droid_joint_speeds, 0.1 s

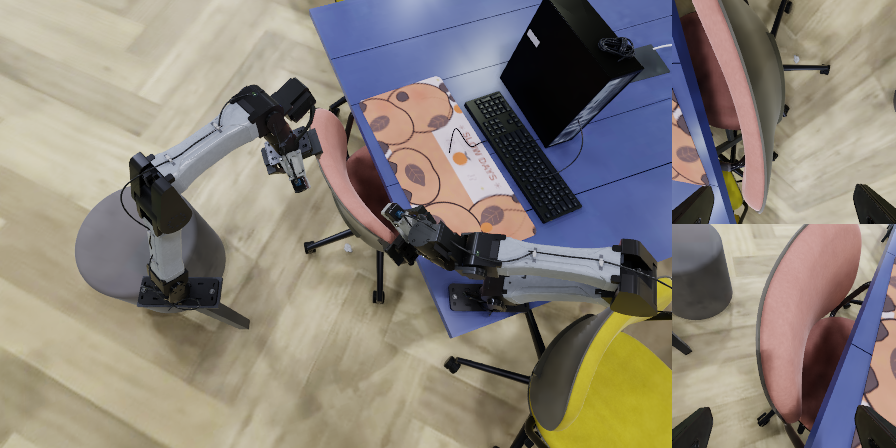R joints 74 56 30 -18 24 9, 144 -145 125, 57 53 -63, 76 -63 16, 91. L joints -44 114 112 -75 7 117, 294 87 171, 8 -24 -97, -30 92 -25, 91. Camera -182 -13 978, 36 1 -93, 2 -100 0

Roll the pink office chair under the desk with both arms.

[0.00, 0.00, 0.00, 0.00, 0.00, 0.00, 0.00, 0.01, -0.02, 0.00, 0.01, 0.03, 0.05, 0.00]
